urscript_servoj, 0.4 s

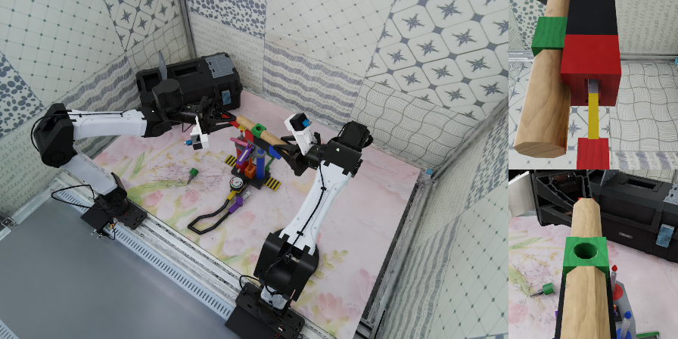R joints 2 88 93 -67 -70 -62, 311 -138 345, 12 94 -31, 99 -13 0, 24. L joints -23 79 51 28 46 91, 332 39 315, 36 -93 0, -1 0 -100, 14. Camera -131 -339 964, 46 30 -84, 54 -84 0
servoj([0.0262, 1.5358, 1.6172, -1.1780, -1.2132, -1.0874]) # right
rq_move(187) # right
servoj([-0.4029, 1.3860, 0.8858, 0.4875, 0.7980, 1.5955]) # left
rq_move(216) # left

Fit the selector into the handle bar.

rq_move(255) # right
servoj([-0.4205, 1.3910, 0.8859, 0.4968, 0.7721, 1.5955]) # left
rq_move(224) # left
